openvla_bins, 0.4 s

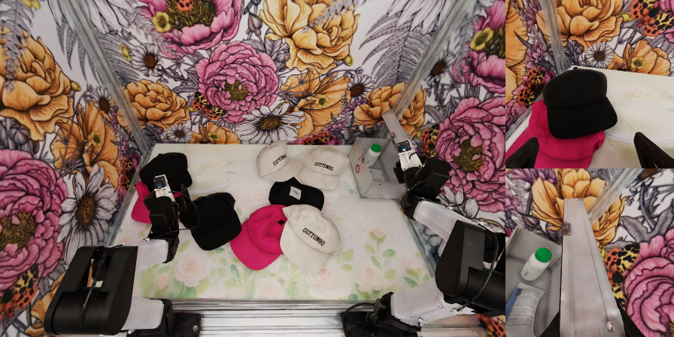R 543 -37 759, 39 -59 70, 74 -26 -63, 40. L -297 77 782, -30 -57 77, 95 -22 21, 93. Camera 795, 0 -64 -76

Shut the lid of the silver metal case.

108 142 145 127 170 91 103 128 128 128 128 128 128 255
